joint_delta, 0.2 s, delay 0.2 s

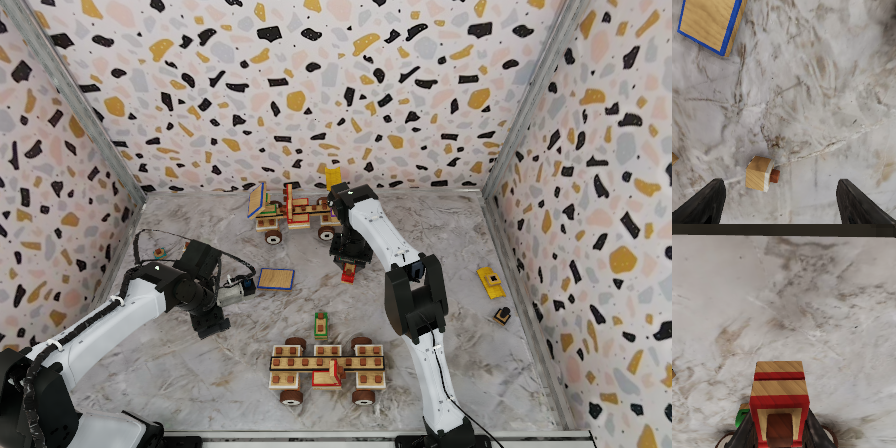R joints 23 133 124 -83 -4 36, 404 -119 95, -4 7 -100, -22 -97 -6, 31. L joints -22 83 61 -53 1 46, 274 189 112, 23 -10 -97, -91 -38 -18, 77. Camera -118 -107 907, 63 2 -77, 0 -100 -3

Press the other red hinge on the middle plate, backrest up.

R610374418466533238469 L562500500500499499501
